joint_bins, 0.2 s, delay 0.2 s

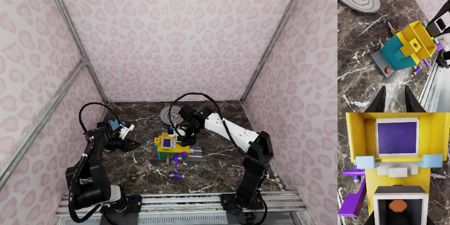R joints 42 104 94 -68 -11 -42, 269 -23 160, 2 28 -96, 100 -8 -1, 40. L joints 16 78 54 -64 56 45, 252 233 167, 24 -79 -57, -58 -59 56, 29. Camera -140 64 874, 66 -1 -75, -2 -100 0

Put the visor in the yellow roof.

128 127 125 129 128 128 0 128 128 128 128 128 128 82
